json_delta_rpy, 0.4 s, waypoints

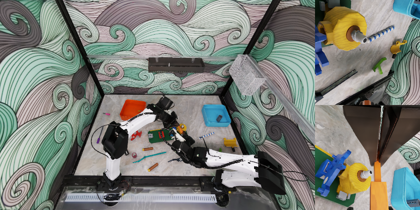R 245 -102 163, 92 -1 -39, 28 -65 70, 32. L 303 -78 174, 0 -70 -71, 27 -68 68, 5. Camera -135 54 887, 65 0 -76, 1 -100 1

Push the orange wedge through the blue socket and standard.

{"right": {"position": {"x": 2.0, "y": 3.9, "z": 10.9}, "rotation": {"roll": 2.8, "pitch": -1.5, "yaw": 0.0}, "grip": 0.35}, "left": {"position": {"x": 0.0, "y": 0.0, "z": 0.4}, "grip": 0.00}}
